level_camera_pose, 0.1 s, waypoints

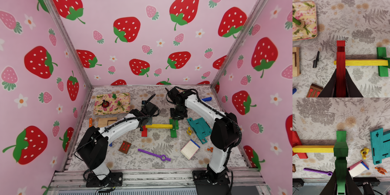R 199 762 429, -1 100 0, 100 1 -3, 16. L -12 762 432, 3 86 52, 100 -1 -3, 16. Camera 893, 0 78 63, 100 0 0
R550691357499600500600501497016 L497690358503586552600499497016

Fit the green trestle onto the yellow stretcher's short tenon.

R549691358499600500600501498045 L497690358503586552600499497000
